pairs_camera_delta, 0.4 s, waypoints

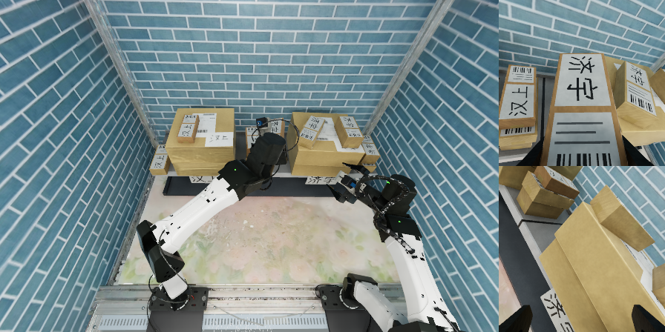R 306 34 704, -55 -51 66, 53 -83 -19, 87. L 80 -72 671, 29 -50 82, 93 -8 -37, 56. Camera 881, 2 -64 -77

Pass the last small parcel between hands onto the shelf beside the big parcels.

R: position x=+3 y=+4 z=+3 rotation rx=-2.1 ry=+0.2 rz=+1.1 grip=+1 | L: position x=+31 y=+52 z=+150 rotation rx=-2.6 ry=-21.1 rz=+4.6 grip=-40
